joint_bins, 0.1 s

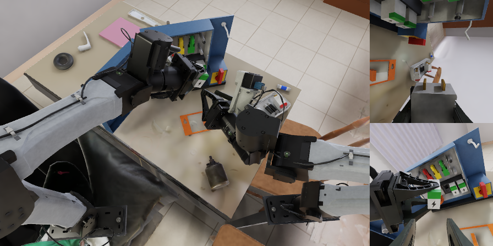R joints 65 67 38 15 44 40, 253 -42 243, 92 34 -17, 22 -84 -49, 42. L joints -40 87 67 -12 16 -78, 323 -15 229, 45 -74 -51, 24 -45 86, 45. Camera -60 53 693, 46 -5 -88, -6 -100 2

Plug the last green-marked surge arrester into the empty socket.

122 133 128 135 122 126 116 128 128 128 128 128 128 83
